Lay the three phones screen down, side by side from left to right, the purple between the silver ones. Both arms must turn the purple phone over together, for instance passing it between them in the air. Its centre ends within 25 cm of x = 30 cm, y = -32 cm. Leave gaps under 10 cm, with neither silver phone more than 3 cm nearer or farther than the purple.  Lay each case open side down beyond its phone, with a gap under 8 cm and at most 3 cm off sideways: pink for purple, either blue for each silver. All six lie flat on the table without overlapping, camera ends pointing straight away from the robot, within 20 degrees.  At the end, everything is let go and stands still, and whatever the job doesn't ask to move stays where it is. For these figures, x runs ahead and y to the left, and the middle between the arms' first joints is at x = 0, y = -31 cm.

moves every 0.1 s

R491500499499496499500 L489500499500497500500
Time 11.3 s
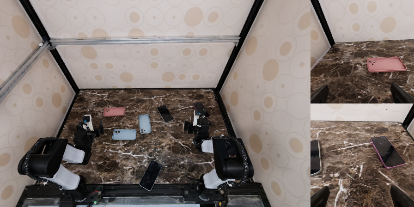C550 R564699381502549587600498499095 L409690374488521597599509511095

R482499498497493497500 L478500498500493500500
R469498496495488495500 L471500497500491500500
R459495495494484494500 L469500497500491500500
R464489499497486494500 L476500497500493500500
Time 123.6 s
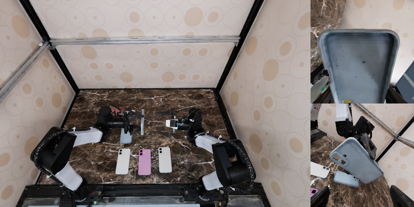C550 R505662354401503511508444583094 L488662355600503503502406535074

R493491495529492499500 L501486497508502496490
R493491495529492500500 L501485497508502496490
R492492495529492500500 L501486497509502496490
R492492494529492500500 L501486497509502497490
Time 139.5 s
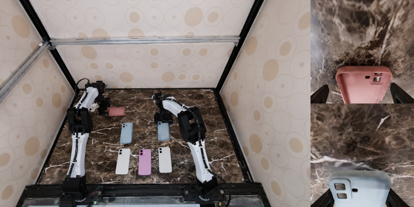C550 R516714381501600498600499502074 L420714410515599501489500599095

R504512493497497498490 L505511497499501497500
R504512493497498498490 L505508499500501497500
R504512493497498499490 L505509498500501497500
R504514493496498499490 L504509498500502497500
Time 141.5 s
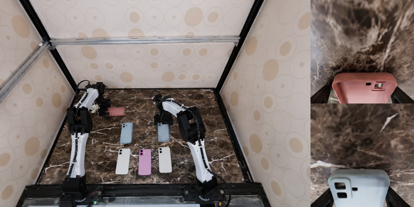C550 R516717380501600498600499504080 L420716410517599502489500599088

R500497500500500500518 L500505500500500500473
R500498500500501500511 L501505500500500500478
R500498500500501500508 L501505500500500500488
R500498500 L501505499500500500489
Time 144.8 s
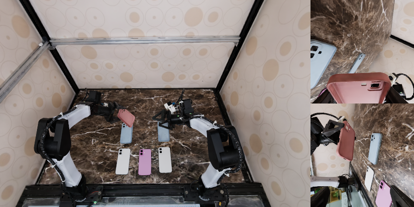C550 R504676365407536509537592512094 L455683384578557526538424553074

R489443488516487528500 L535452485530523483490
R489444486517486527500 L535451484530523483490
R488445484517486526500 L534450483530523483490
R486449484516486522500 L533450483530523483490
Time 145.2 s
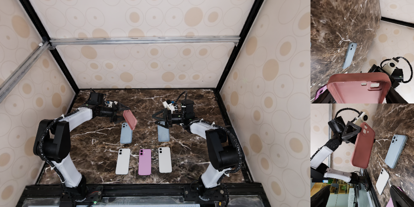C550 R501667363401514504514597521094 L464677379588543520535412532074

R484456486515487517500 L532450481530523483490
R486466487513490512500 L532451479530524482490
R490474488510493508500 L531452478530524482490
R496480491508496505500 L531452477530524482490
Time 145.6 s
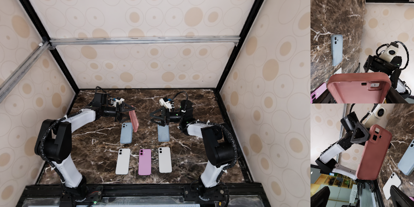C550 R497661361400503498502596528094 L472670375595528510528404509074

R499484493507497503500 L529454476530523482490
R499487493506497502500 L528458476528522484490
R500488493506497502500 L525463478525520485490
R500488493506497502500 L521466481523518487490
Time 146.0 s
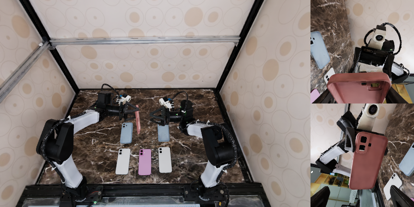C550 R497661361400503497502596529094 L480663370599516498516402488074

R500488493506497502500 L515472485519514489490
R499488494506498502500 L512478488516511491490
R499488494506498502500 L512481490514510492490
R500489495505498502500 L512483490512509493490
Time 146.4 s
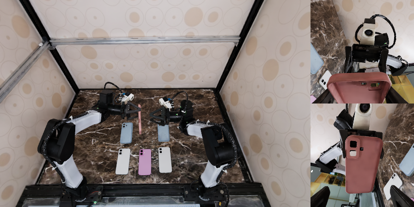C550 R497660361400502497501596529094 L483660368599512492509403477074

R500489495505498502500 L512485490510509494490
R500490495505498502500 L511484490510508494490
R500490495504498502500 L509484492509507494490
R500491495504499501500 L508484493509506494490
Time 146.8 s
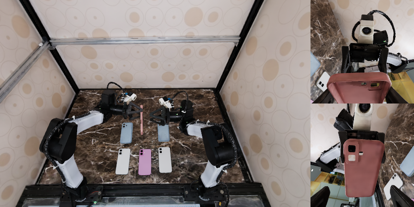C550 R497660360400502496501595530094 L486659367599510489507404474074

R500492496504499501500 L507486493508505495490
R500492496504499501500 L506488493507505496490
R500492496504499501500 L504490493506505497490
R500492496504499501500 L503491493506504497490
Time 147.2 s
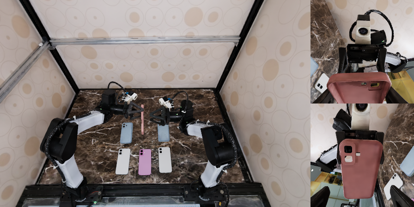C550 R497660360400502496500595530094 L487658367599509488505404473074

R500492496504499501500 L502491494506504497490
R500492496504499501500 L502491494506504497490
R500492496504499501500 L502491494506504497490
R500492496504499501500 L502491494506504497490
R500492496504499501500 L502491494506504497490
R500493497503499501500 L502492494506504497490
R500495498 L502493495505503498490
R500497499 L501494497504502498490
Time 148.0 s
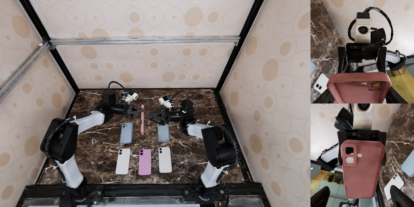C550 R497658360400501495500595532094 L487657366599507486503405470074

L500496498503501499490
L500496499
L500497499
L500497499
L500497499
